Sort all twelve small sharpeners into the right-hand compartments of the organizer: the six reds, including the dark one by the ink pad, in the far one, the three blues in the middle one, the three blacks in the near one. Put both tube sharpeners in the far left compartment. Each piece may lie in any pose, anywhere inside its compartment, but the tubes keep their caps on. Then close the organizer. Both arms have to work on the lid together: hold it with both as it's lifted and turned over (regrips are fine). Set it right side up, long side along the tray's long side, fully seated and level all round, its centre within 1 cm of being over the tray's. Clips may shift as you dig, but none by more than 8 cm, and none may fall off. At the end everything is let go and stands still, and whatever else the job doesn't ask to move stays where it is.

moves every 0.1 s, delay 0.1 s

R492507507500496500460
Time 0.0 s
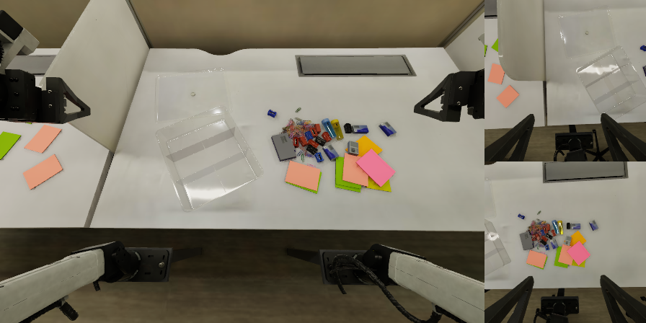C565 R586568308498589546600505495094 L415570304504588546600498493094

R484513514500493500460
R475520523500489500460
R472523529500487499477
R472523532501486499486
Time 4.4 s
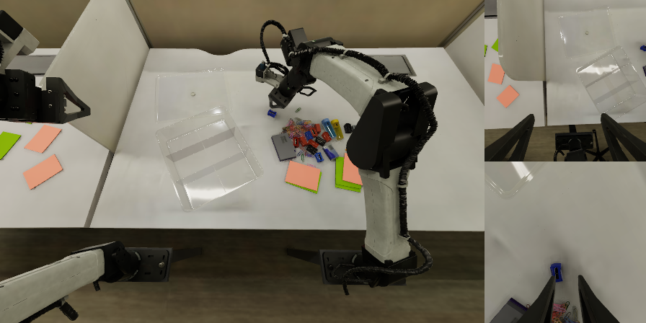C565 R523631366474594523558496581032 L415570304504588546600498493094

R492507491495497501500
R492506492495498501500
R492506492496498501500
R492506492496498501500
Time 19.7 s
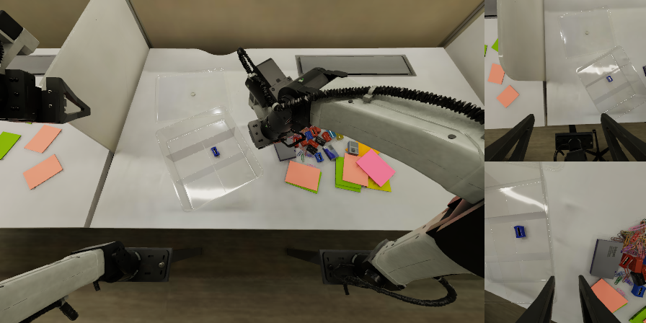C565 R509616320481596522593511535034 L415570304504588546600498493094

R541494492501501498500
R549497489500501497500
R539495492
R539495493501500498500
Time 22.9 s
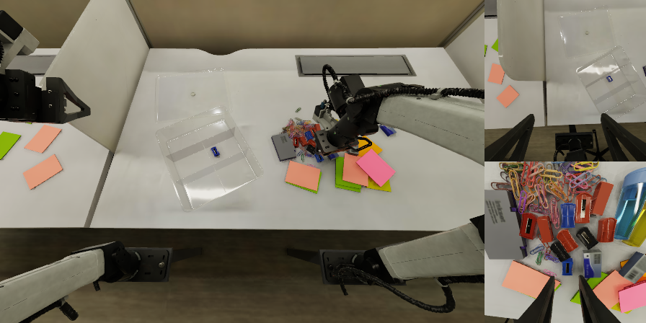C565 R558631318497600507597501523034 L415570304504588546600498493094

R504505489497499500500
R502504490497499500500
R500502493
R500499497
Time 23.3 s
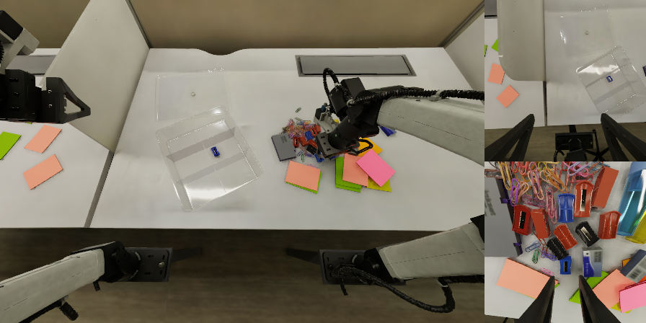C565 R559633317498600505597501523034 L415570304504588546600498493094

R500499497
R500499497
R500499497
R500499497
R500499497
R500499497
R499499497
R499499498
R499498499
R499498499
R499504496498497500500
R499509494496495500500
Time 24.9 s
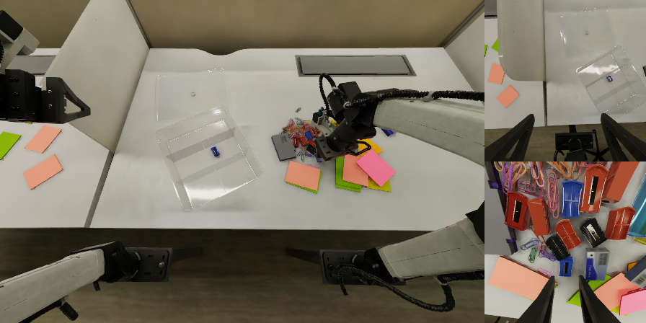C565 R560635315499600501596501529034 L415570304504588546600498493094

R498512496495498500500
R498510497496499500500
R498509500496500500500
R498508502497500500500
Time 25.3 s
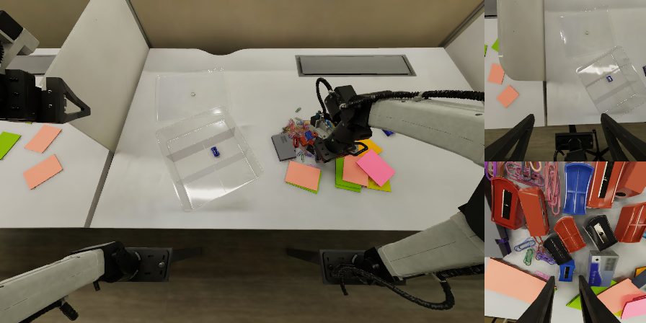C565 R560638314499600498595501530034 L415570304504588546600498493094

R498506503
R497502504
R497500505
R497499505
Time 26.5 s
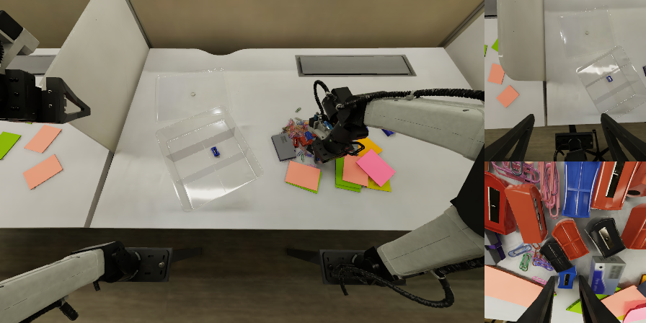C565 R560640314500600495595502530034 L415570304504588546600498493094

hold
hold
R500500500500500500475
R500500500500500500475
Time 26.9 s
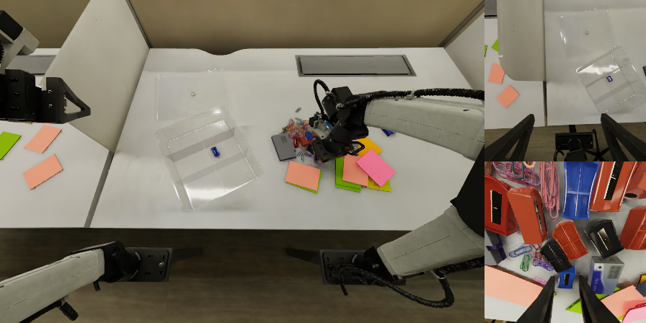C565 R560640315500600496595502530028 L415570304504588546600498493094

R500500500499500500486
R500500499499500500492
R500500499499500500492
R500500498499500500492
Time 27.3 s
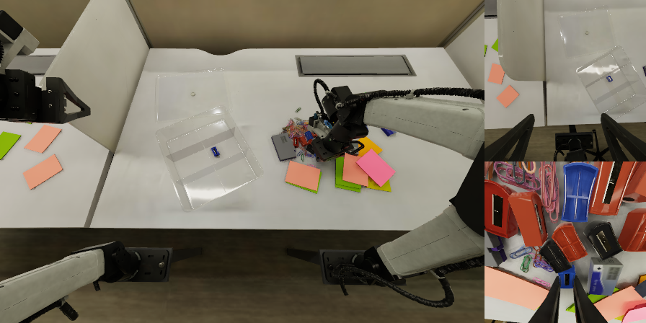C565 R560640315500600496595502530018 L415570304504588546600498493094

R500480499506500501490
R500460499514500502490
R500441499521500503490
R501429497525500504490
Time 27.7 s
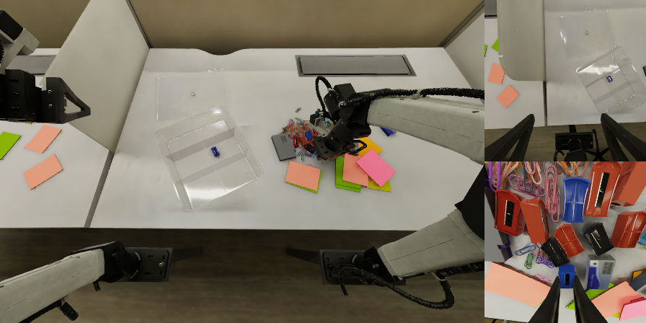C565 R559635316499600502595501530018 L415570304504588546600498493094

R500447501519500503490
R499470503510500502490
R499491503
R499494505502500500490
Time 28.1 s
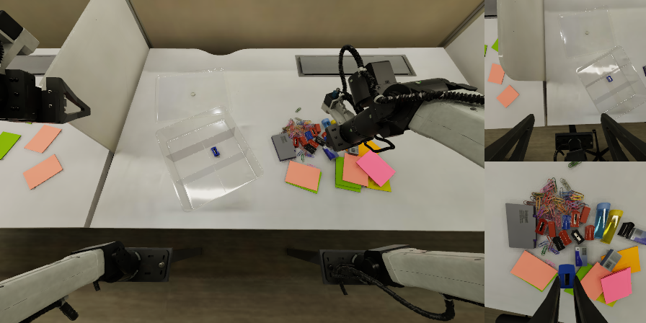C565 R559618318495597523595498530018 L415570304504588546600498493094

R499493508
R499494507
R499495505
R499497502
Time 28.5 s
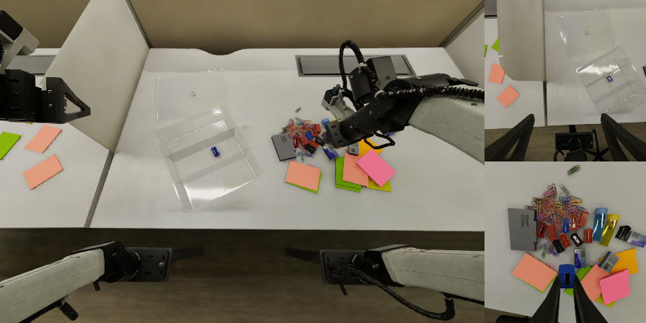C565 R559617320495597524595498530018 L415570304504588546600498493094

R499497501
R499498501
R499497501
R499498500
R499497500
R499497500
R499497500
R499497500
R499497500
R499498500
R499498500
hold
R499498500
R488496501501499501490
R477493502
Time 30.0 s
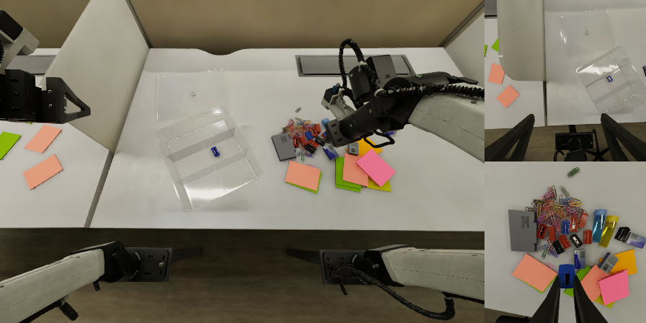C565 R558617321495597524595498530018 L415570304504588546600498493094

R464492503500499502490
R459493504499500502490
R463496503497502502490
R464499502497502502490
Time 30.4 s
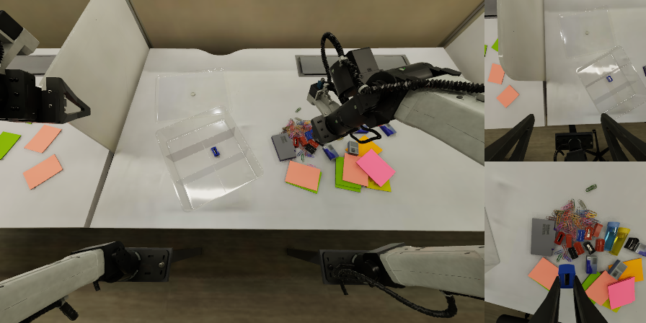C565 R546613322491596525594500535018 L415570304504588546600498493094

R463500501497503501490
R461501501497502501490
R460502501497502501490
R461503502497503501490
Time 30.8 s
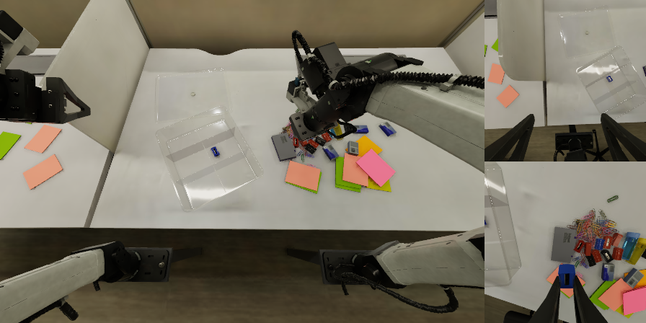C565 R532612323488597522593503537018 L415570304504588546600498493094

R462504502497503501490
R461505502497503501490
R461505502497502501490
R461505502497502501490
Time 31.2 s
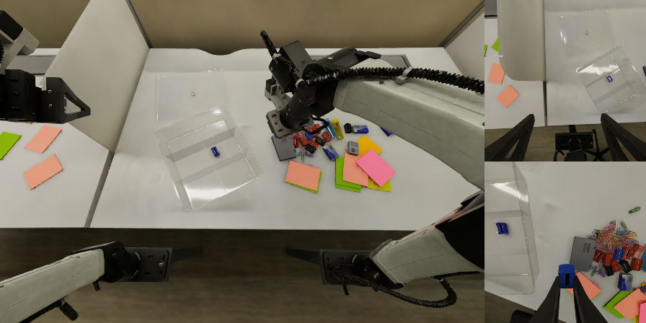C565 R518612324485597520592506539018 L415570304504588546600498493094

R460505502497502501490
R459505502497502501490
R460506501497501501490
R460508500496501501490
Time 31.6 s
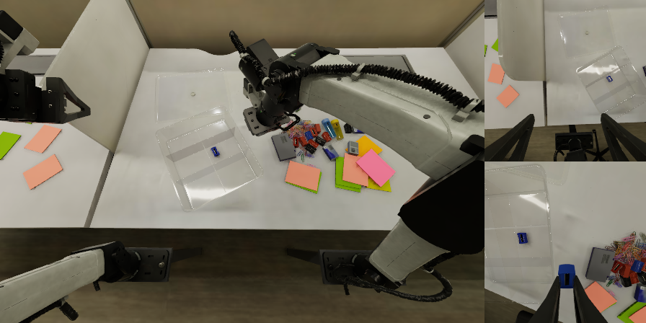C565 R503612326483597519591509540018 L415570304504588546600498493094

R461510500496501501490
R463512499496501500490
R466521498494502499490
R468529497493502497490
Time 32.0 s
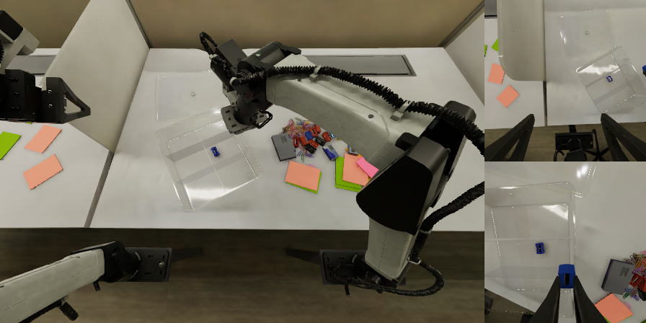C565 R490614327480596518591511541018 L415570304504588546600498493094

R479540497492502495490
R490548495491502493490
R500541494491502493490
R502536496492502494490
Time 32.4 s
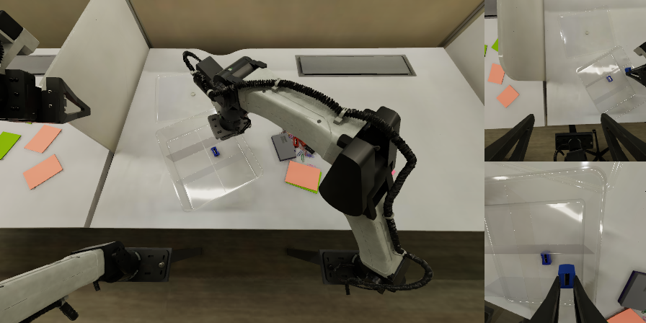C565 R482625327485598513591509540018 L415570304504588546600498493094

R501529497494502495490
R501527497495502496490
R502526496495502496490
R502524495495501496490
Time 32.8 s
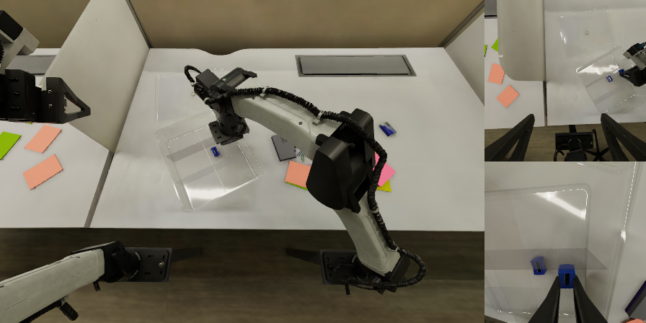C565 R482632327489599508592507539018 L415570304504588546600498493094

R502521496496501497490
R501519496496501497490
R502518496496501497490
R501515496497501498490
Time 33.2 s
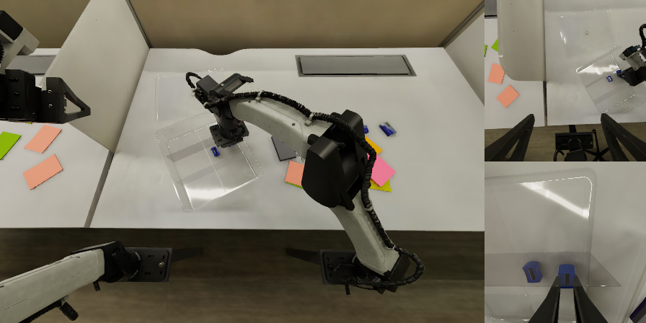C565 R483636327491599506592506539018 L415570304504588546600498493094

R502509496497501498490
R501502497498501499490
R501502496
R501504496
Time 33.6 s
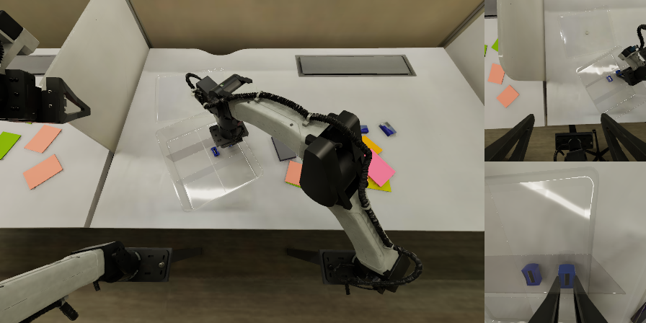C565 R482637327491599506592506539018 L415570304504588546600498493094

R503506495
R502506495
R502506495
R502506495
R502506496
R502506495
R502506496
R502507496
R502506496
R502507496
R502507495
R502507496498501499514
R502507496498501499509
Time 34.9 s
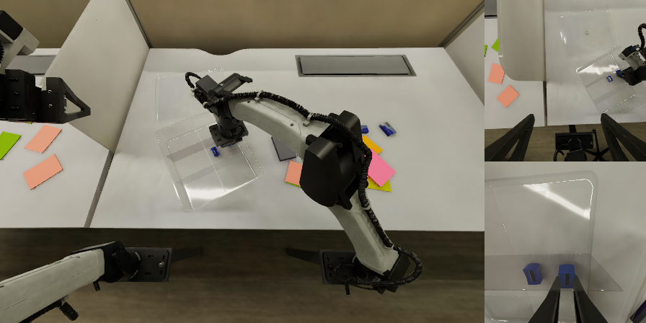C565 R482636327491599506592506539019 L415570304504588546600498493094

R502507495498501499506
R502507495
R502507496
R502507496
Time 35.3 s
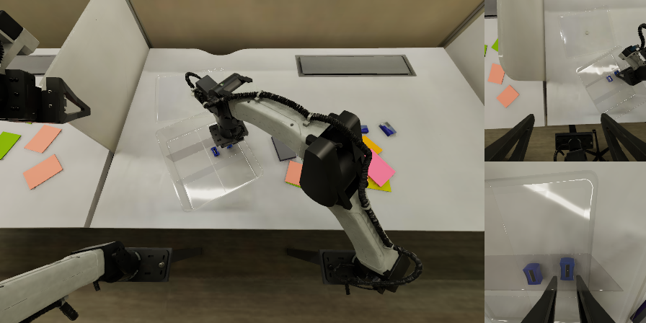C565 R482636327491599506592506539027 L415570304504588546600498493094

R502507496
R502496496499501500500
R502486496501501501500
R502467496504501504500
R501448496506501507500
R505431497509499509500
R508422499511498510500
R523438500509494506520
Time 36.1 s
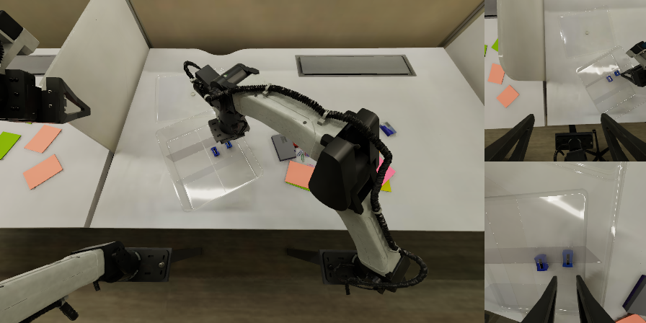C565 R482625327486598511591509539027 L415570304504588546600498493094

R537458502507490500520
R537479502504489497512
R542491506503488495500
R543495506503485494500
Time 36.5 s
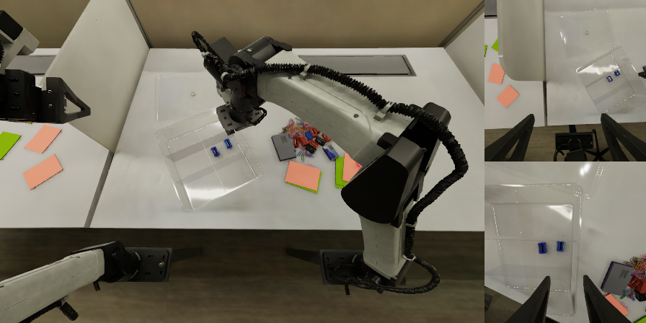C565 R490613328483597516588508546047 L415570304504588546600498493094

R547494506503483493500
R534488507505486496500
R534487507505485497500
R537489506505484497500
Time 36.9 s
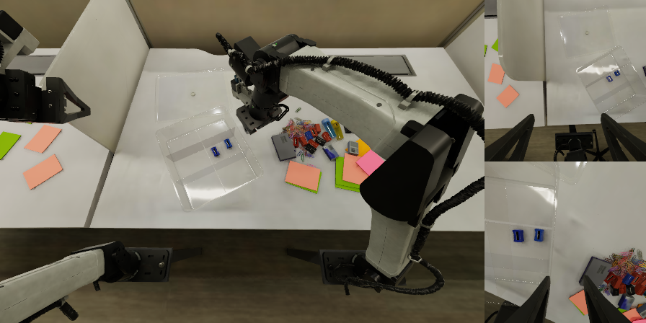C565 R504615330488598513583502556047 L415570304504588546600498493094

R543491507505482496500
R534490508505486497500
R534489511506485498500
R536490510506484497500
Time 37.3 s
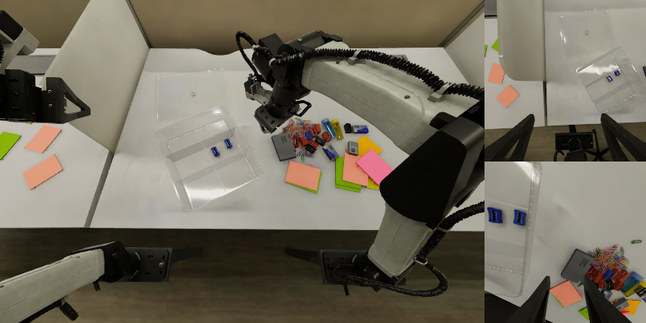C565 R516616331492599511575499566047 L415570304504588546600498493094

R542492509506482496500
R534491509506485497500
R535491510506485497500
R536492510506484497500
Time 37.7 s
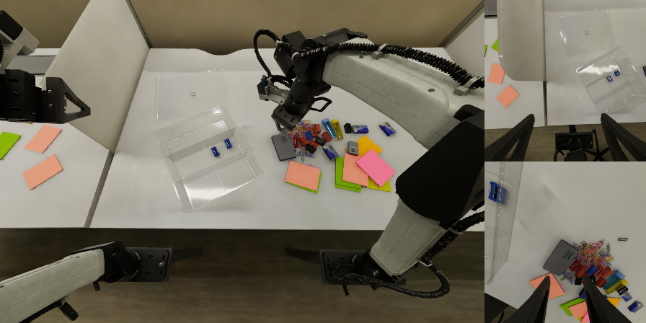C565 R528616333495599510566496575047 L415570304504588546600498493094

R542493509506482496500
R534492508506486497500
R535492509506485497500
R536492509506484497500
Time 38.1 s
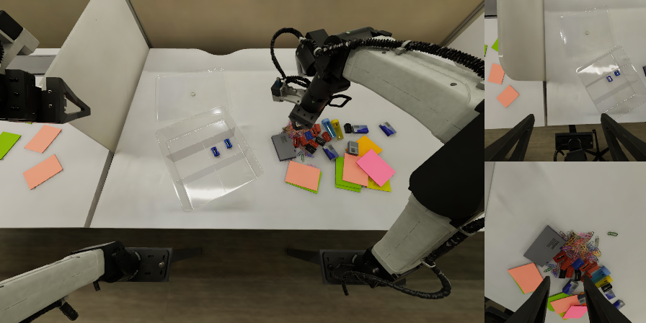C565 R540617335497599510556494582047 L415570304504588546600498493094

R542494509506482496500
R535493507505486496500
R536493508505485496500
R537494508505484496500
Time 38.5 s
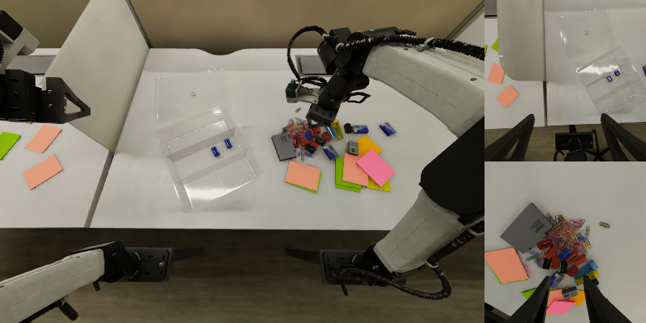C565 R552618337499599510546492589047 L415570304504588546600498493094

R542495508505483495500
R536496507505486496500
R536497508504486496500
R537497510504484495500
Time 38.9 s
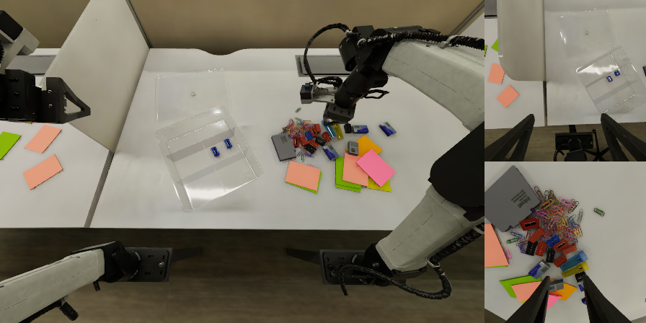C565 R563618339500599511534489593047 L415570304504588546600498493094

R541498513504483495500
R535498513504486495500
R537503512503486495500
R536510510500485495500
